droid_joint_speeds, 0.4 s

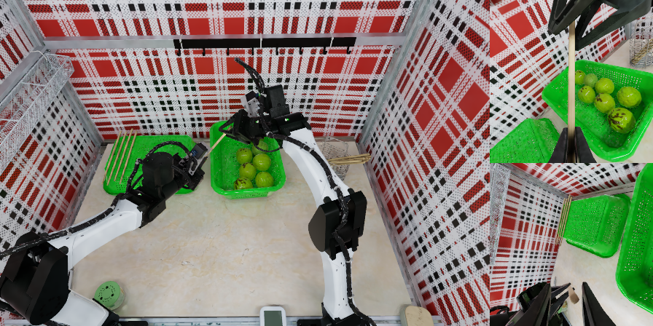R joints 21 119 125 -43 -39 39, 478 -13 325, 36 81 -46, 23 -55 -80, 30. L joints -29 88 59 15 2 24, 425 60 263, 83 -50 -25, -56 -73 -39, 6. Camera -125 -70 903, 64 0 -77, -1 -100 -1

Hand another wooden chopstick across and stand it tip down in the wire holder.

[0.00, 0.00, 0.01, -0.01, 0.00, -0.01, 0.74, 0.00, 0.00, 0.00, 0.00, 0.00, 0.00, 1.00]
